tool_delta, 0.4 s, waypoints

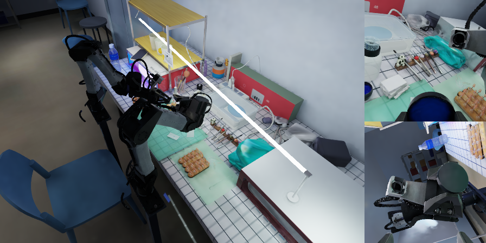R -42 683 835, -54 9 84, -22 95 -24, 56. L -81 730 906, 96 15 -23, -16 -39 -91, 40. Camera 907, 0 70 72, 100 1 0

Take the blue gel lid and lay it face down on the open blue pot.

R504502516504499505501 L527517487479518508494
